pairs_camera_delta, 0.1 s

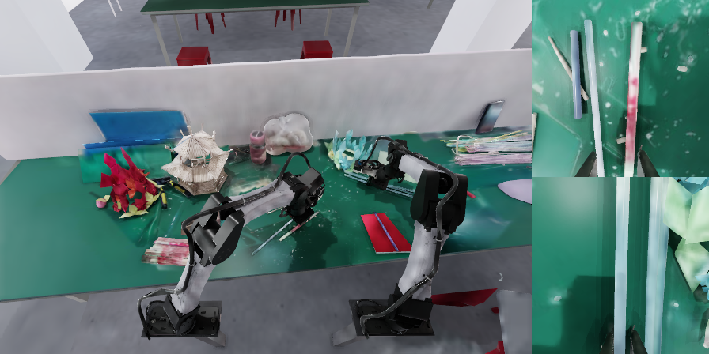R 437 23 1017, -17 30 94, 42 -84 35, 10. L 118 142 865, 20 47 86, 62 62 -48, 26. Camera 825, -1 -63 -78

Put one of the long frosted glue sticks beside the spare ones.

R: position x=+0 y=+5 z=+2 rotation rx=-0.6 ry=-0.1 rz=+0.0 grip=-5 | L: position x=+2 y=+23 z=+10 rotation rx=-2.5 ry=+0.1 rz=+1.8 grip=+1
